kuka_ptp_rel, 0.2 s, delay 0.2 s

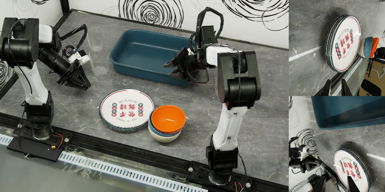R joints 24 87 55 -21 -41 51, 292 -57 163, 16 78 -61, -14 -59 -80, 30. L joints 15 80 39 -64 50 23, 180 219 105, 3 -78 -63, -4 -63 78, 17. Camera -765 -302 1089, 68 22 -70, 31 -95 0

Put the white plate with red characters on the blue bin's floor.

R: PTP_REL {A1 -0.05, A2 -0.04, A3 -0.10, A4 0.21, A5 -0.20, A6 -0.09}
R: GRIP(29.5)
L: PTP_REL {A1 0.03, A2 -0.52, A3 -0.16, A4 0.18, A5 -0.05, A6 -0.28}
L: GRIP(15.8)
